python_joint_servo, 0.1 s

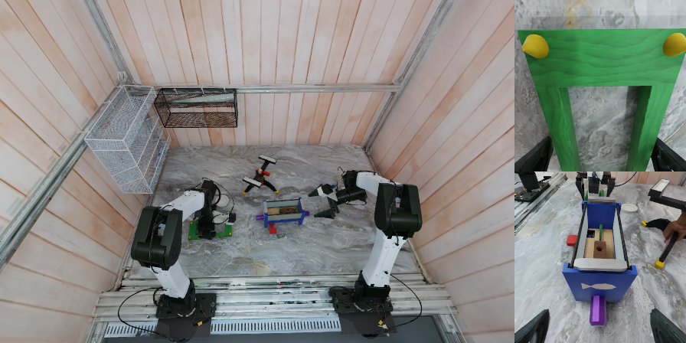R joints -5 116 76 -66 -63 -111, 334 -184 95, -5 90 -43, 100 8 5, 91. L joints -10 100 59 -49 0 76, 282 253 14, -2 0 -100, -100 -7 2, 90. Camera -117 59 880, 63 -1 -78, -2 -100 0
right.servo_j([-0.086, 2.026, 1.332, -1.152, -1.100, -1.940])
right.gripper.move(0.091)
left.servo_j([-0.174, 1.738, 1.023, -0.862, 0.005, 1.325])
left.gripper.move(0.090)

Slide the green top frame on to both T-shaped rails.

right.servo_j([-0.094, 2.054, 1.327, -1.174, -1.123, -1.948])
right.gripper.move(0.092)
left.servo_j([-0.173, 1.734, 1.026, -0.867, 0.007, 1.325])
left.gripper.move(0.092)
